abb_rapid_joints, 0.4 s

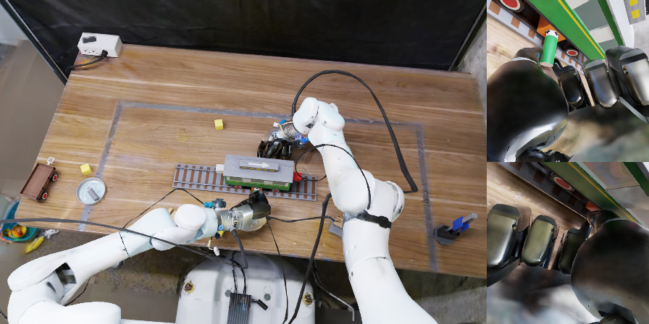R joints 9 9 28 -3 -98 6 55, 555 -3 31, -62 55 -56, -69 -5 72, 0, tips 40 -153 235, 40 -158 234, 32 -137 144, 51 -142 133, 63 -144 118. L joints 38 54 58 -123 127 -25 2, 439 0 31, 81 -5 -58, -2 -100 6, 14, tips -38 153 232, -39 177 232, -17 148 143, 1 156 132, 19 161 122. Camera 32 1 1135, 43 4 -90, 9 -100 0
T_ROB_R: MoveAbsJ [9.1,8.6,27.9,-3.3,-98.5,6.5,55.4], vmax, fine, tool0;
T_ROB_R: g_MoveTo 0.0;
T_ROB_R: Set_thumb [40.3,-152.5,235.3];
T_ROB_R: Set_index [39.6,-157.8,234.3];
T_ROB_R: Set_middle [31.6,-137.4,143.6];
T_ROB_R: Set_ring [50.9,-141.6,132.6];
T_ROB_R: Set_little [62.6,-143.8,118.4];
T_ROB_L: MoveAbsJ [37.8,53.5,58.0,-122.6,126.7,-25.1,2.1], vmax, fine, tool0;
T_ROB_L: g_MoveTo 14.2;
T_ROB_L: Set_thumb [-38.4,153.4,231.6];
T_ROB_L: Set_index [-39.5,177.0,232.2];
T_ROB_L: Set_middle [-17.1,148.2,143.1];
T_ROB_L: Set_ring [0.7,155.9,132.1];
T_ROB_L: Set_little [18.7,160.7,122.1];

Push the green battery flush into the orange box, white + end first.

T_ROB_R: MoveAbsJ [10.3,7.9,27.9,-0.4,-98.5,6.3,53.7], vmax, fine, tool0;
T_ROB_R: Set_thumb [40.2,-152.3,235.5];
T_ROB_R: Set_index [39.6,-157.7,234.2];
T_ROB_L: MoveAbsJ [36.2,52.8,57.8,-120.5,126.5,-25.5,4.3], vmax, fine, tool0;
T_ROB_L: g_MoveTo 0.0;
T_ROB_L: Set_thumb [-38.5,153.2,231.7];
